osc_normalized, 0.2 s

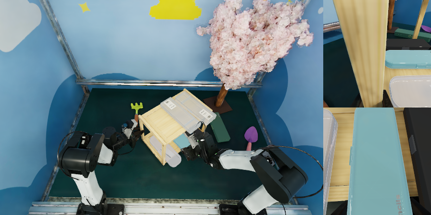R 308 -92 36, 58 43 -70, 59 -81 -1, 70. L 363 155 105, 63 -76 -16, -77 -64 1, 18. Camera -129 56 877, 64 -1 -77, 1 -100 1

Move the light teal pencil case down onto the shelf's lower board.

[0.016, 0.012, -0.009, 0.008, 0.001, 0.007, -0.84, 0.000, 0.000, 0.000, 0.000, 0.000, 0.000, 1.00]
